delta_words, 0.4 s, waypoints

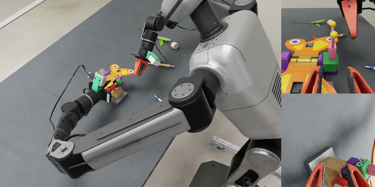R -17 836 883, -33 69 -64, -64 -66 -39, 23. L -125 823 802, 56 19 81, 82 1 -57, 25. Camera 983, 0 74 67, 100 0 0

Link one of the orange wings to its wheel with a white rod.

R right 67 down 62 near 28 tipaway 13 ccw 7 tipright 20 open 1 L right 0 open 1
